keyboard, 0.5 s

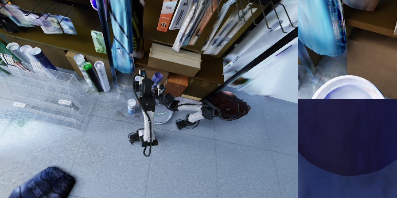R 142 914 494, -72 4 69, 67 29 68, 65. L 45 748 471, -19 44 88, 98 0 21, 66. Camera 1193, 13 91 40, 99 -14 0

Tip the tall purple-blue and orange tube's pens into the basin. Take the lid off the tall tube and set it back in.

R> d50 f2 s46 k13 q3 l2 x20 L> x5
